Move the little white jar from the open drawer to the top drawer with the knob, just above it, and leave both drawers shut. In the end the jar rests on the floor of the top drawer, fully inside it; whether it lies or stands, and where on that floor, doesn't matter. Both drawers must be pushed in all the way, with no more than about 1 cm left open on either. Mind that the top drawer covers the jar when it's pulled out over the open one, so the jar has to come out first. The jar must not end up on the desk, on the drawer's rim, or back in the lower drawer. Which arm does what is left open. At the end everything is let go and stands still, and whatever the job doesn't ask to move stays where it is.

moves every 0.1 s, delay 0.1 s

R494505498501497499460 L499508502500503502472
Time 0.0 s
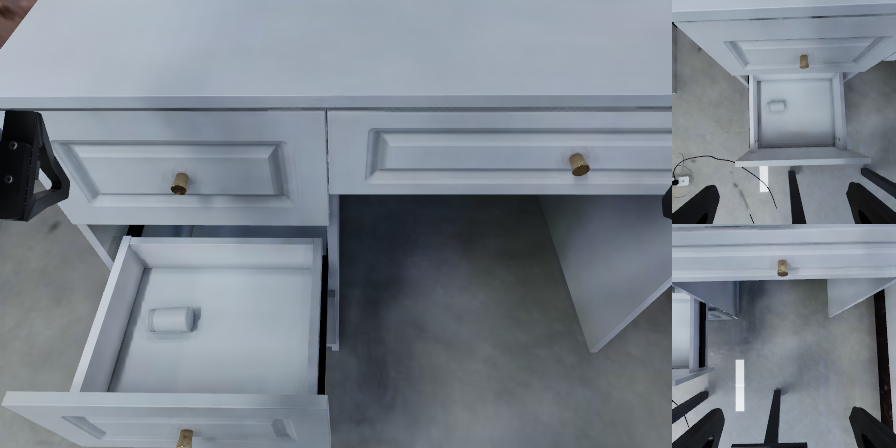C553 R569565309501589546600501496092 L433564314503588548600500494092

R487511496502495498460 L499517504499507503472
R478518492504491497460 L497528507499512506485
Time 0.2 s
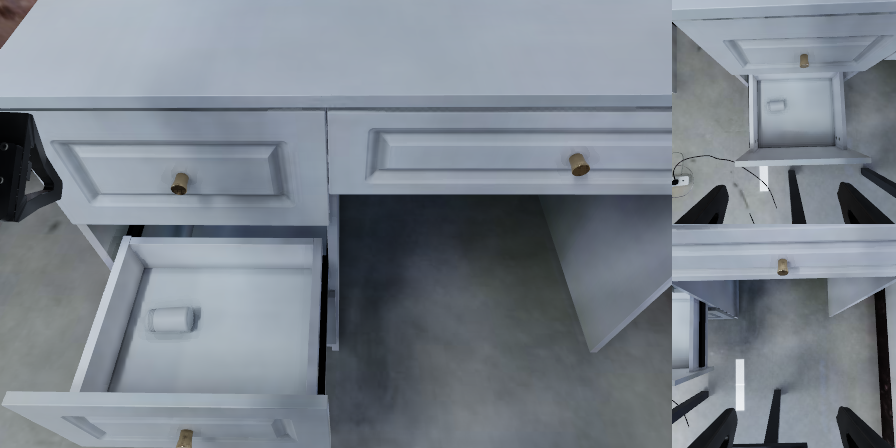C553 R568567309501589545600501497063 L433565314503588547600500494072

R470518490508488495460 L497531510501517509500
R476511493510490495464 L497523510504516508500
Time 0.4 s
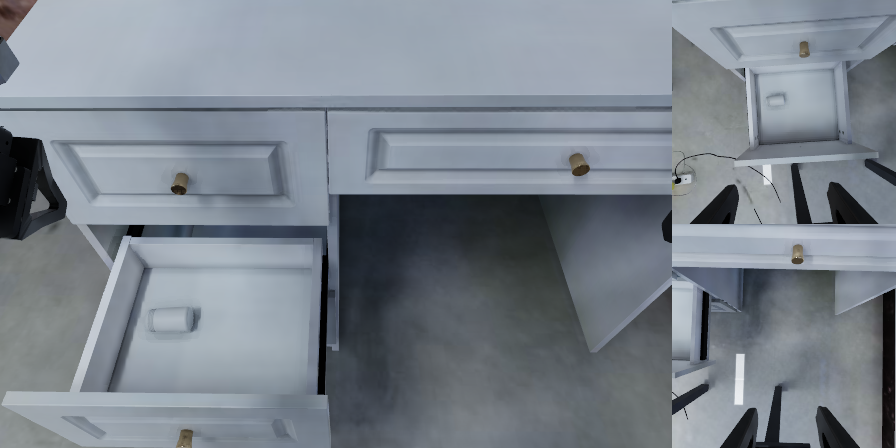C553 R563572307498590544600501503034 L433572314504590543599501489065

R478510495511490494483 L497518511506516509500
R479513498511490494500 L496516512507517509500
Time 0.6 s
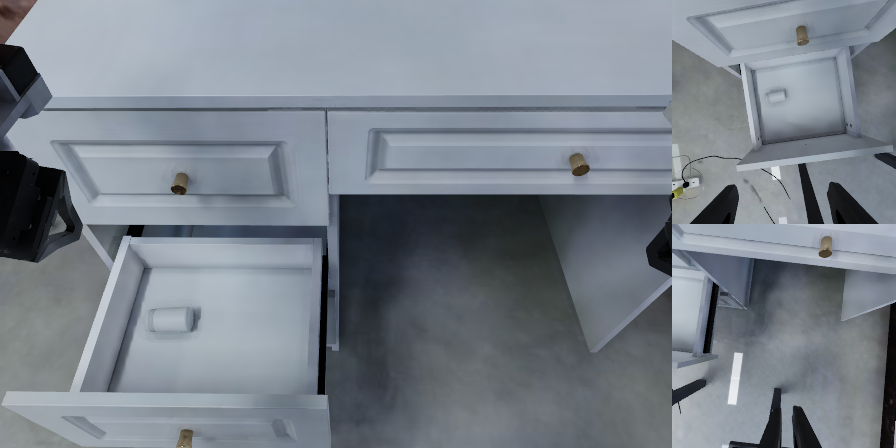C553 R558575305495588547599500511007 L432578315504591540598504481065

R474519496510489493500 L496520512506518509500
R473519496511489493500 L496523512505518509500
